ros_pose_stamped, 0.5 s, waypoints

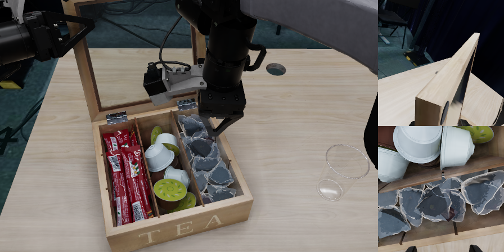R 336 -1 123, -1 9 -100, 100 3 -1, 46. L 443 212 236, 57 -81 -9, -72 -55 42, 34. Camera -54 49 552, 66 -2 -75, -1 -100 1
right_pose: {position: {x: 0.3358, y: -0.0009, z: 0.1229}, orientation: {x: -0.697, y: -0.715, z: -0.029, w: 0.035}}
right_gripper: {position: 0.0460}
left_pose: {position: {x: 0.4431, y: 0.2122, z: 0.2357}, orientation: {x: 0.714, y: -0.190, z: 0.517, w: 0.432}}
left_gripper: {position: 0.0339}

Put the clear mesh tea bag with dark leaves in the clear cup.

right_pose: {position: {x: 0.3259, y: 0.0250, z: 0.1003}, orientation: {x: -0.723, y: -0.690, z: -0.030, w: 0.033}}
right_gripper: {position: 0.0456}
left_pose: {position: {x: 0.4527, y: 0.2475, z: 0.2347}, orientation: {x: 0.709, y: -0.212, z: 0.496, w: 0.454}}
left_gripper: {position: 0.0417}
